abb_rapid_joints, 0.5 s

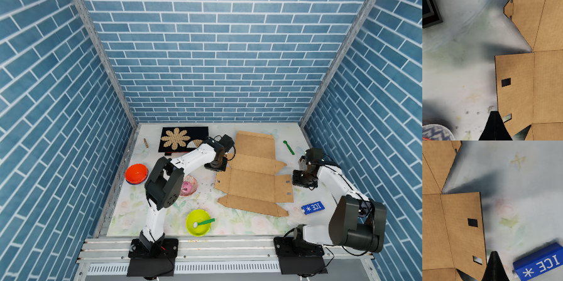R joints -13 77 50 -48 1 1, 259 -365 89, 22 -7 -97, -23 -97 1, 0. L joints -40 115 93 -54 -7 -26, 344 35 96, 25 -5 -97, -24 -97 -1, 0. Camera -135 77 889, 64 -2 -77, -1 -100 1
T_ROB_R: MoveAbsJ [-12.5,77.4,49.6,-48.2,0.5,0.7], vmax, fine, tool0;
T_ROB_R: g_MoveTo 0.0;
T_ROB_L: MoveAbsJ [-40.2,115.4,92.9,-54.5,-7.1,-26.1], vmax, fine, tool0;
T_ROB_L: g_MoveTo 0.0;

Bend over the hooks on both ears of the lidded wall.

T_ROB_R: MoveAbsJ [-13.7,86.7,54.1,-33.2,-0.7,-0.6], vmax, fine, tool0;
T_ROB_L: MoveAbsJ [-36.7,124.1,101.5,-44.6,-10.9,-21.4], vmax, fine, tool0;
